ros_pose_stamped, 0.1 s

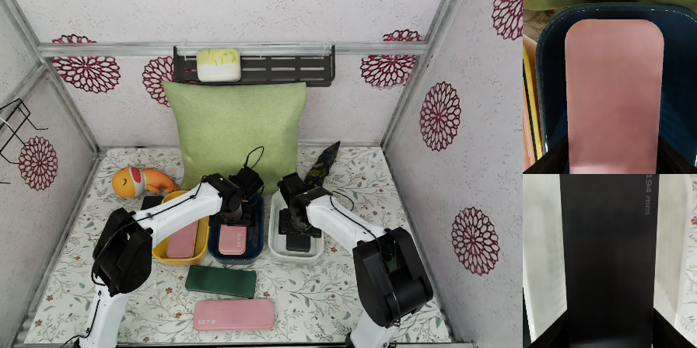R 338 -187 86, 29 -4 -96, -11 -99 1, 70. L 370 5 82, 28 1 -96, -3 -100 -2, 76. Camera -108 -69 878, 64 -1 -77, -2 -100 0
right_pose: {position: {x: 0.3379, y: -0.1872, z: 0.0861}, orientation: {x: 0.987, y: -0.054, z: 0.149, w: 0.014}}
right_gripper: {position: 0.0700}
left_pose: {position: {x: 0.3696, y: 0.0052, z: 0.0816}, orientation: {x: -0.990, y: 0.017, z: -0.142, w: 0.010}}
left_gripper: {position: 0.0762}

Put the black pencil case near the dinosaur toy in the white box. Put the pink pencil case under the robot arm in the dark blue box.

right_pose: {position: {x: 0.3467, y: -0.1825, z: 0.0530}, orientation: {x: 0.985, y: -0.051, z: 0.162, w: 0.008}}
right_gripper: {position: 0.0286}
left_pose: {position: {x: 0.3719, y: 0.0025, z: 0.0708}, orientation: {x: -0.987, y: 0.015, z: -0.159, w: -0.007}}
left_gripper: {position: 0.0350}
